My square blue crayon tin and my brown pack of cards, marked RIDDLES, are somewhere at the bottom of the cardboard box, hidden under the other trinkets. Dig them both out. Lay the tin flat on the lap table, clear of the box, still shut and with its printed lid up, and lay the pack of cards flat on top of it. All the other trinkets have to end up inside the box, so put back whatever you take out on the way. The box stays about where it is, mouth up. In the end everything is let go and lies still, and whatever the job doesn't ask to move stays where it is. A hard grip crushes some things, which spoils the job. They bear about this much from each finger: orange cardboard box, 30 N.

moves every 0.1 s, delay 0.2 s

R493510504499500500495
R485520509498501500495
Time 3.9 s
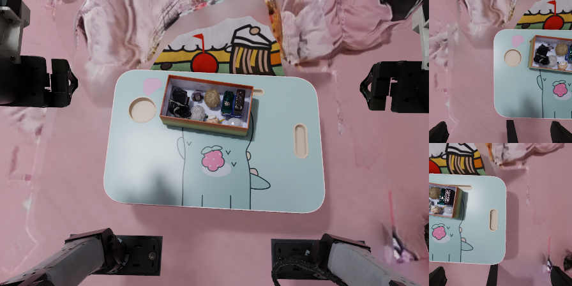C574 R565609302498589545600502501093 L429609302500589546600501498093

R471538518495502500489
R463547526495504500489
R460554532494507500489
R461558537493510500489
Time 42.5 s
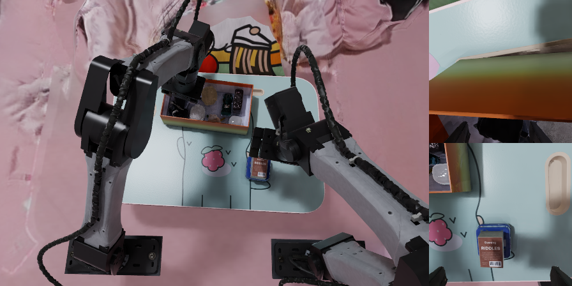C574 R534674294495598521598508484093 L471694336483598503595517475064

R505491489496494501500 L439433495
R498494494498495502500 L445451493
R497495497500497502500 L457464490499504501500
R497494500501498503500 L479478489498505500500
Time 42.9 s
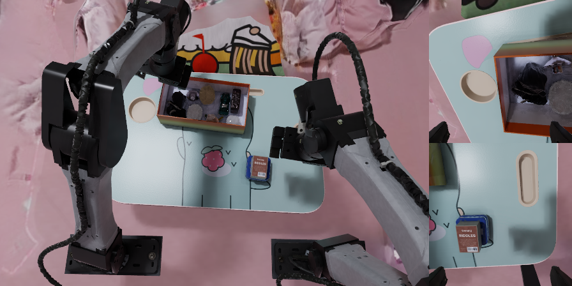C574 R542669291498599516599504486093 L458675338484598505596517479092

R497494501502499503500 L494484490499506500500
R497495502502500502500 L500486493500505499500
R498496502 L501485495501504499500
R498498502 L501484496502503499500
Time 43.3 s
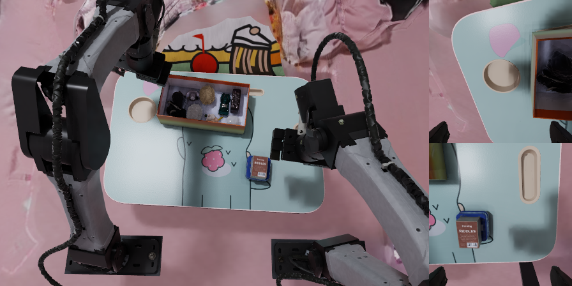C574 R541669290496599515599505488093 L449672336482598503596518478092

L502484496502502499500
L502486497
L502491499
L502498499
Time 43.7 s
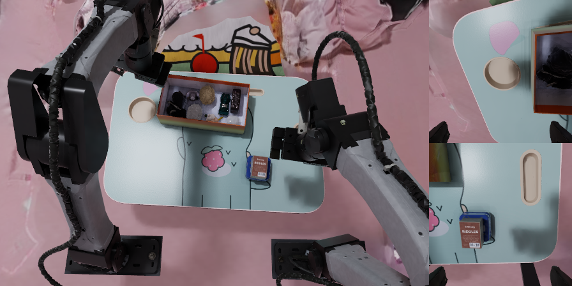C574 R541668291496599516599506488093 L449669336483598504596518476092

L502502499
L502502500
L501502500
L501502501
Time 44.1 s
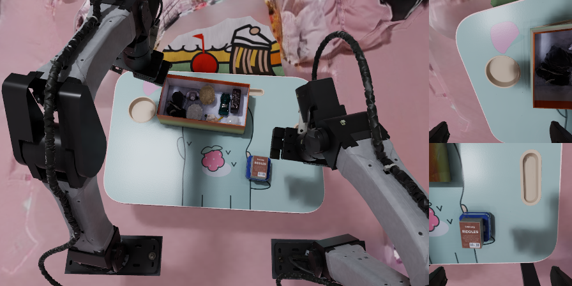C574 R541668291496599516599506488093 L449667335483598505595518476092

hold
hold
hold
hold
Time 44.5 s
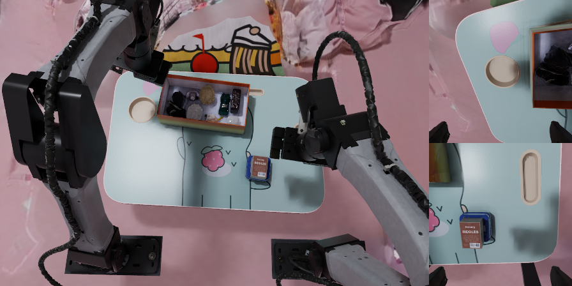C574 R541668291496599516599506487093 L449667335483598505595518476092

hold
hold
hold
hold
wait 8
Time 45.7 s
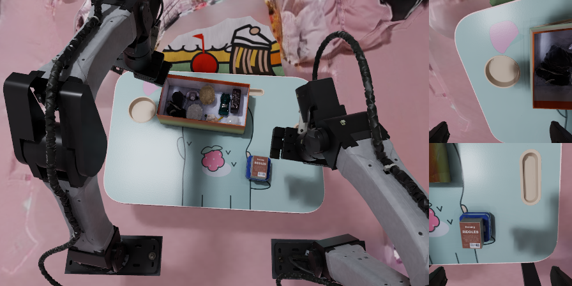C574 R541668291496599516599506487093 L449668335483598505595518476092

done
